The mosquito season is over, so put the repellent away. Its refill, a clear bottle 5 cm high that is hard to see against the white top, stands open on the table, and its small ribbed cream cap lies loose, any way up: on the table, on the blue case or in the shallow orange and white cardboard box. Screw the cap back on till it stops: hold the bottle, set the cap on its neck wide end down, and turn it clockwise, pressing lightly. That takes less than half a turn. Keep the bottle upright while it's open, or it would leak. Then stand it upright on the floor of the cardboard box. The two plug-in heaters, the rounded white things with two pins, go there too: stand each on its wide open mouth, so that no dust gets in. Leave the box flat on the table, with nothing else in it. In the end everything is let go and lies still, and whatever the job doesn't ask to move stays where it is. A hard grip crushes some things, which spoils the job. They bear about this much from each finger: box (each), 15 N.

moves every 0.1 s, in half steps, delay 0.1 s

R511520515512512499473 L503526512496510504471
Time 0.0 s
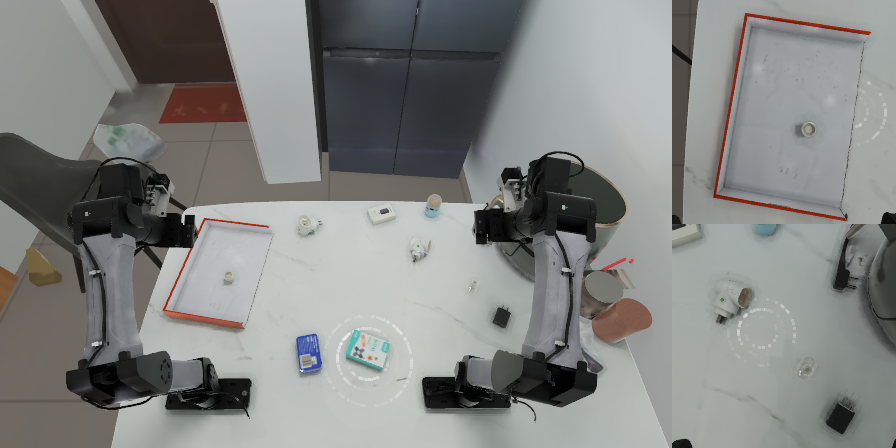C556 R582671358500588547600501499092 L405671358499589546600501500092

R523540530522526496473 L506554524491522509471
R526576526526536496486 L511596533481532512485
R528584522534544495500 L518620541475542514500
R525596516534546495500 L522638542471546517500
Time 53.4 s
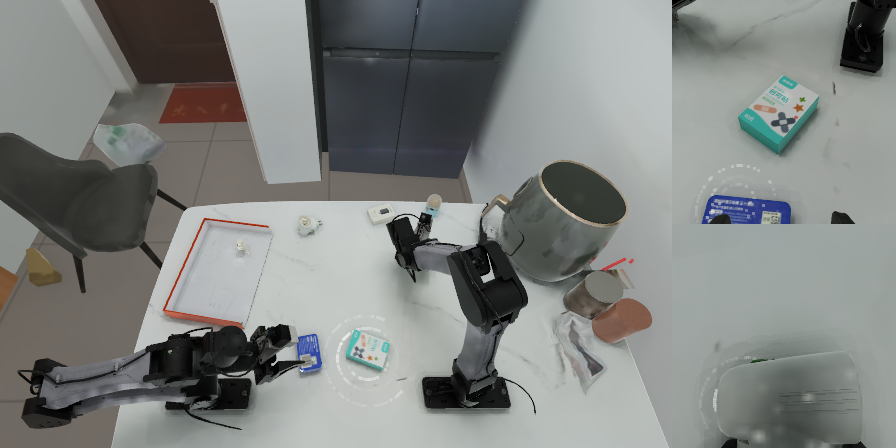C556 R557743388536576555590488458047 L475707304583550522527497404047

R498502500500498500460
R490480499498496504490 L519490506485510493534
R484456495499492506490 L537480513471520487534
R437432493512470525490 L549484558451512486517
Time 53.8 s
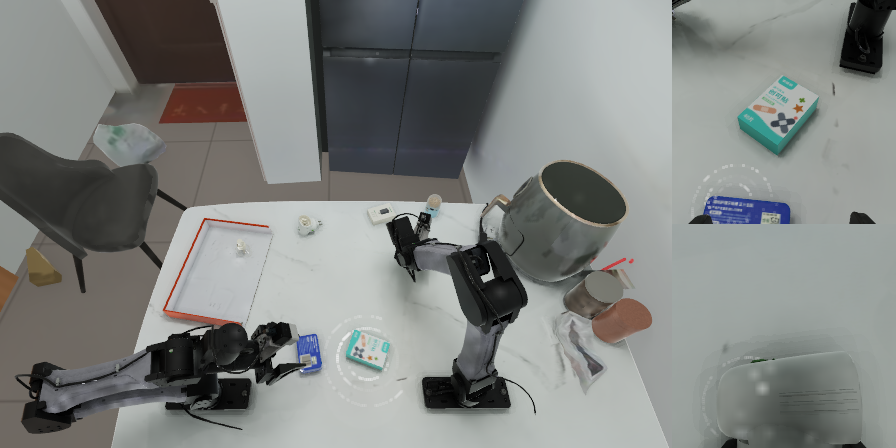C556 R556742388534576555591489460047 L476708306583551521529493404072

R399408489530452542490 L558482585438508485500
R365402472541436555490 L562478609431500486500
R350414461545428560490 L562476615429496486500
R357436454543428558490 L560476615427492486500
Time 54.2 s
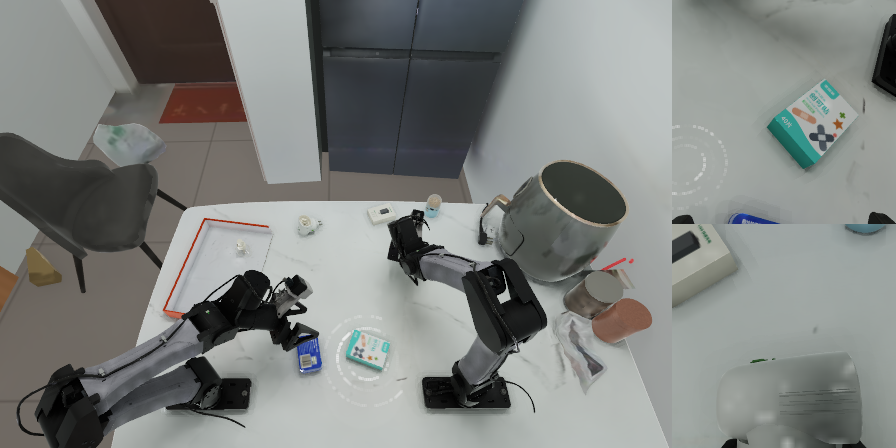C556 R542733385506574567598510480047 L481714325579560510540462417080

R363440452543432556490 L554480614423488489500
R384444456539442551490 L552488612417486493500
R398440463536450545490 L548498606409486498500
R427450472527464534490 L543504601408486500500
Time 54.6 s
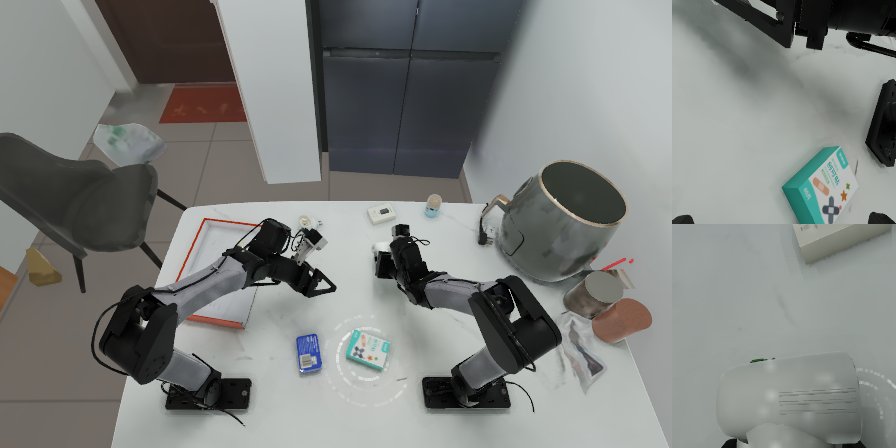C556 R525732376469563571594533512047 L490714351581559498546434440080

R452466476520474524490 L541506599406484502500
R471472485516484517490 L536506587414486502500
R483476487513490511490 L533506577422488501500
R487478491511494509490 L523506552442492501500
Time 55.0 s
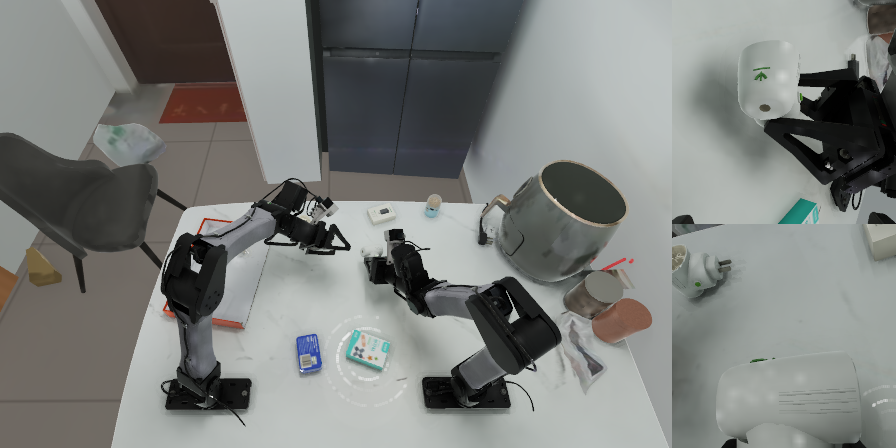C556 R519730374455555570588541524047 L498715375582555486550419470080

R491482493509496507490 L517506539460496500500
R493484493507496505490 L508504505470500501500
R493486493507496505490 L503502490474500500500
R495486492507496505490 L498504476476502500500
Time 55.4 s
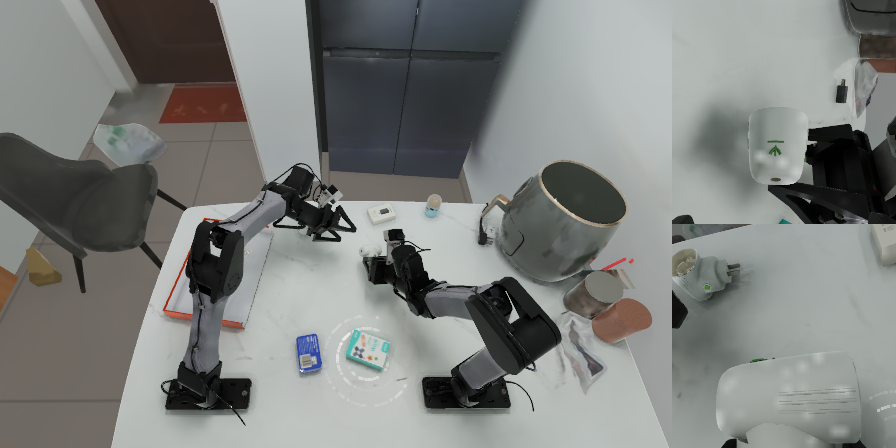C556 R518730374453553570587542526047 L502716385583553483550415481080

R496484496506498503490 L498506476478502500500
R498482500506498503490 L498506478480502502500
R498482502 L498506480480502502500
R500490502 L498506482482502502500
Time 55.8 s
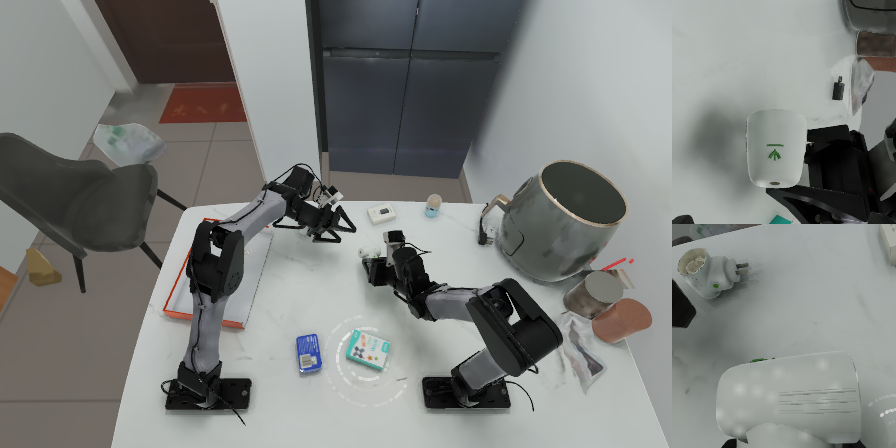C556 R518729373451551571586543528047 L502715384584552481549415483080

L499506486486500501500
R502504500 L497504490492500501500
R502504500 L499502494
R502504500
